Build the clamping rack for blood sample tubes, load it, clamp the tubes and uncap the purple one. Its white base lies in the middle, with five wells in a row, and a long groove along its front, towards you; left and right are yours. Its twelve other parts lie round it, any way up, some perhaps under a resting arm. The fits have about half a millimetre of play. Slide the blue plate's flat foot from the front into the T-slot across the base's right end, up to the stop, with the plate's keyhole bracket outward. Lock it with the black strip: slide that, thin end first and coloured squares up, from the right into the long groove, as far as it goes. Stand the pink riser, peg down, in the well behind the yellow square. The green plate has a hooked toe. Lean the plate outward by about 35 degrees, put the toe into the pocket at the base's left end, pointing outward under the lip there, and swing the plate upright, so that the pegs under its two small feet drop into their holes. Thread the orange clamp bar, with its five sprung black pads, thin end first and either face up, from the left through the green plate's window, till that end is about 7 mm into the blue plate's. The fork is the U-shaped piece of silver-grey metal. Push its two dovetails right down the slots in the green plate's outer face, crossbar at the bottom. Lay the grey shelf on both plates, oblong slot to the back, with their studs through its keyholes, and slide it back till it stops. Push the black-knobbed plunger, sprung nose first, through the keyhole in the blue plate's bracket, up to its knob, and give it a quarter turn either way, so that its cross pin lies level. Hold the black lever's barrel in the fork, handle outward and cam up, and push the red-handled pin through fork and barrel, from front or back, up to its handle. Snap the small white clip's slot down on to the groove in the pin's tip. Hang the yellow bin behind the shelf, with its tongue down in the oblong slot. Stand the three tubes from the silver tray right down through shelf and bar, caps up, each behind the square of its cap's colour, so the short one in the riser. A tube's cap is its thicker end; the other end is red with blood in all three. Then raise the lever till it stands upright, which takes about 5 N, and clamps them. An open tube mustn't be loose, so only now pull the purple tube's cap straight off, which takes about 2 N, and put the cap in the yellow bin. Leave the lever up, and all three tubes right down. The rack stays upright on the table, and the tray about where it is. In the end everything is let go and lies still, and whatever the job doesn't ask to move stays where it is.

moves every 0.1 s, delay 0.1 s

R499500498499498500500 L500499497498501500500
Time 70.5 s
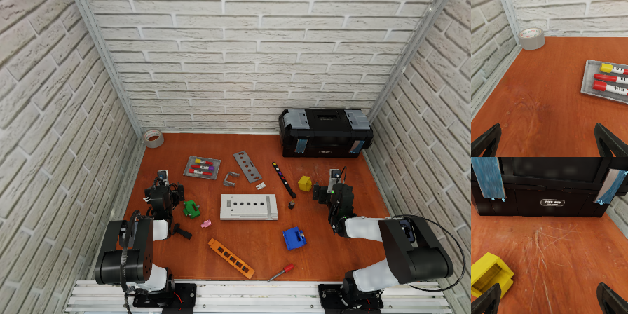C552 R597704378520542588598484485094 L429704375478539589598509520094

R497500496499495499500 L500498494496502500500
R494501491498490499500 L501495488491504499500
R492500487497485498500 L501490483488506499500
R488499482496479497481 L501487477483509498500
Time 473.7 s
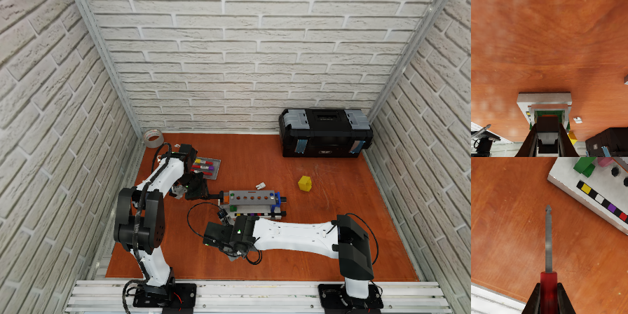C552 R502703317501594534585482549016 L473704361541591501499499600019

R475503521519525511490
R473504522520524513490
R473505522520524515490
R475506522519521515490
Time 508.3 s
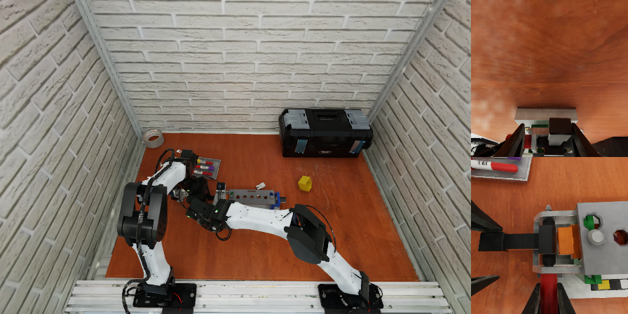C552 R487712353503579562600500496016 L473713362541591500499500600045

R501499502 L499498502
R501499502
R501499502
R501499502
R501499502
R501499502
R500499502
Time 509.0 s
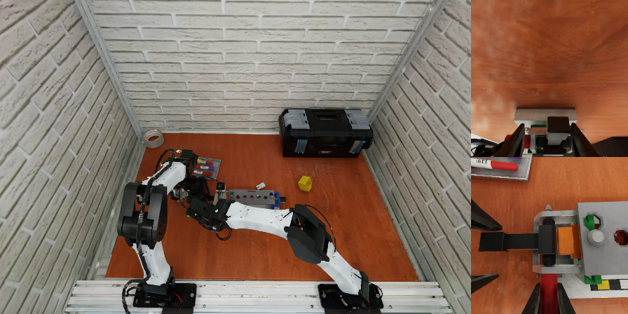C552 R487712353502579561600500496016 L473713362541591501499500600045

R500499502
R500499502
hold
hold
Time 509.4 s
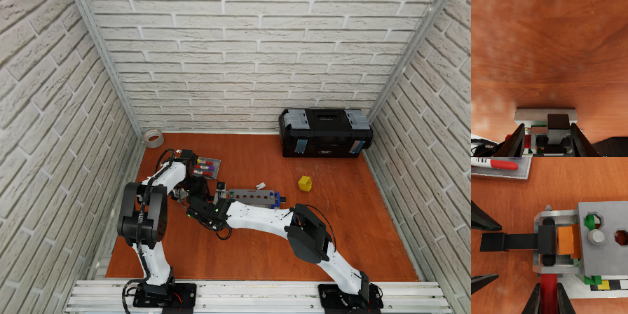C552 R487712353502579561600500497016 L473713362541591501499500600045

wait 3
R501500501
R502500501
R502500501500501500522
R502500501500501500522
R502500501500501500518
R501501495
R500501492
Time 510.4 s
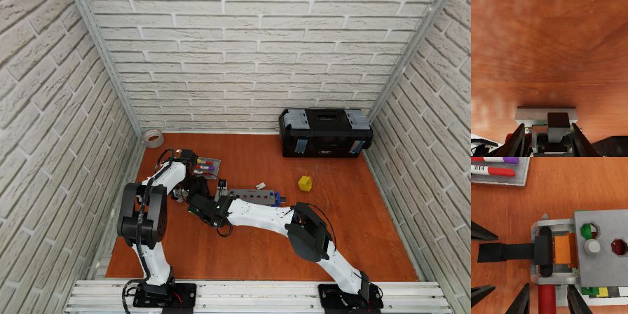C552 R487711355502579561600501495036 L473712362541591501499500600045

R500502492
R500499491 L501500500
R500497489
R500491485
R501485482
R501478478 L499497500
R500472475 L497495500
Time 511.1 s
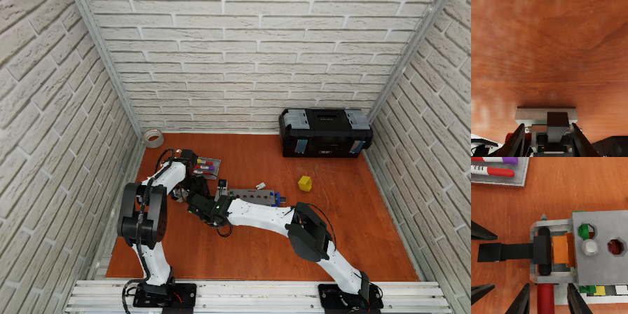C552 R488710355503579561600500495036 L473712362541591501499500600045

R501467477 L495489500
R503462481500498500500 L493483499
R508458489500494500500 L491477499
R512455494500490499500 L489473498
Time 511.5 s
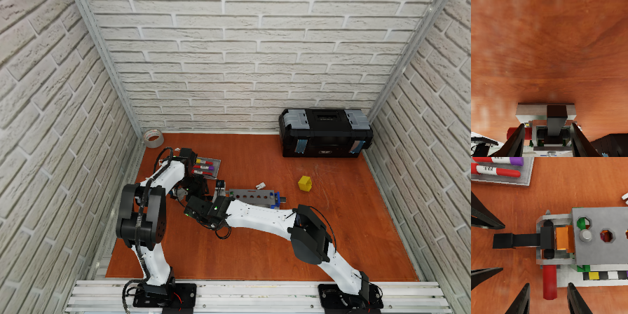C552 R487705352503579561600499496036 L472709362541591502498499600045

R516453499499483497500 L491474496499502500500
R520457502498478494500 L492476494498503501500
R521465504497474493506 L492482491499507502500
R518470504496471493506 L491486490500509504500
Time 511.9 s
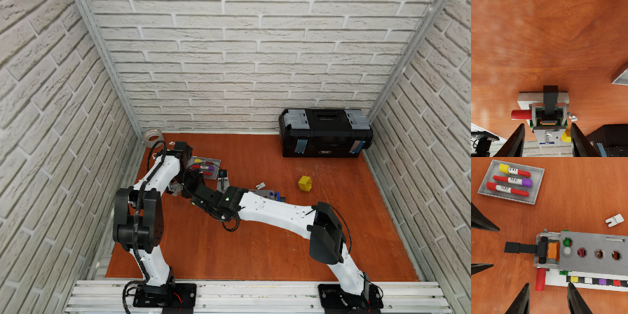C552 R491691355497578563600497509037 L469701363541591503499497600045

R514476502496468493500 L487491488503514506500
R511479501496466494500 L483493489506518507500
R510484500496466494500 L480496489508522508500
R509487500496465495500 L479498489509524509500
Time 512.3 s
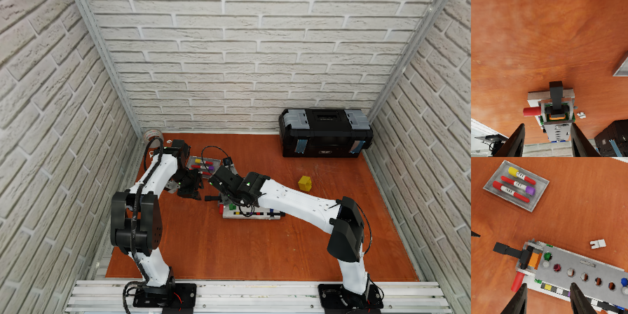C552 R499684361489580560594489532041 L466698361537593502511493599045

R508490499496465495500 L479501487508526510500
R507492499496465496500 L479503485508526510500
R506495498497464496500 L478504485507526511500
R506496497497464497500 L477504485508527511500
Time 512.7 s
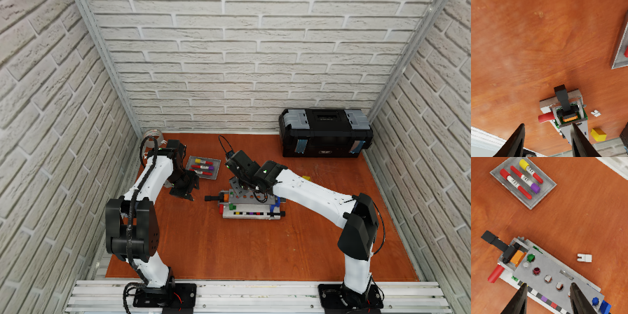C552 R505681367480582553581484556041 L461696358530595505534484593045

R506498496497464497500 L477504487508527511500
R506498496497464498500 L478504487508527511500
R505499496497464498500 L478504489509527511500
R505500495496463498500 L478504490509527511500
